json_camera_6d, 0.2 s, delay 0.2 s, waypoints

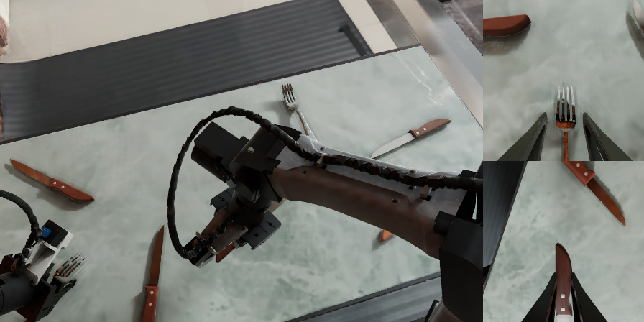R -11 133 633, -21 62 76, -67 -66 34, 21. L -327 205 657, 22 7 97, 86 46 -23, 52. Camera 701, 0 -45 -89
{"right": {"position": [-0.011, 0.133, 0.633], "rotation": [-0.709, 0.437, -0.553, -0.672, -0.656, 0.344], "gripper": 0.021}, "left": {"position": [-0.327, 0.205, 0.657], "rotation": [0.462, -0.886, -0.041, 0.859, 0.458, -0.230], "gripper": 0.052}}

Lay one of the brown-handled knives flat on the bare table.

{"right": {"position": [-0.004, 0.194, 0.633], "rotation": [-0.468, 0.568, -0.677, -0.867, -0.443, 0.228], "gripper": 0.000}, "left": {"position": [-0.327, 0.205, 0.657], "rotation": [0.470, -0.882, -0.039, 0.853, 0.465, -0.236], "gripper": 0.052}}
